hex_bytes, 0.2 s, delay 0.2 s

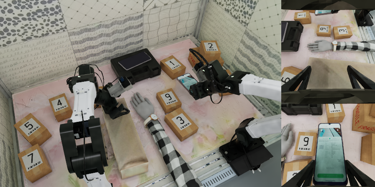R 267 788 649, -26 80 55, 90 -1 44, 74. L -73 723 521, 63 72 28, 43 -2 -90, 91. Camera 909, 0 78 62, 100 0 0

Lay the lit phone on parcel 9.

7956818C081E7FF7D9A3D800800800800800800005
